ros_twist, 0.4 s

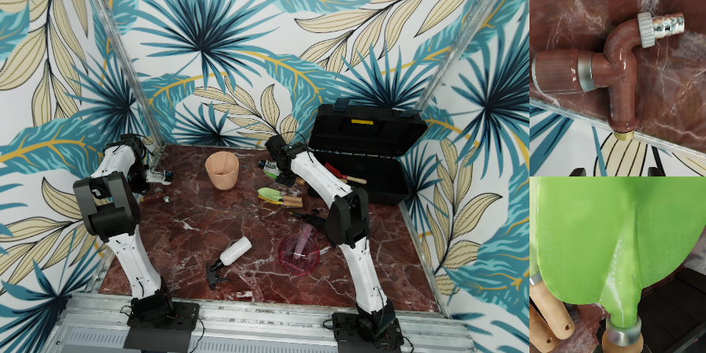R 478 -69 117, 43 -18 -88, 84 -28 47, 20. L 398 494 91, 11 20 -97, -95 -28 -16, 38. Camera -101 20 817, 64 1 -77, 6 -100 3

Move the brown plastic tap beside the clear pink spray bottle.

right_twist: {linear: {x: 0.016, y: -0.078, z: 0.055}, angular: {x: 0.00, y: -0.02, z: 0.07}}
right_gripper: {position: 0.000}
left_twist: {linear: {x: -0.003, y: -0.021, z: -0.056}, angular: {x: -0.01, y: 0.01, z: 0.09}}
left_gripper: {position: 0.038}
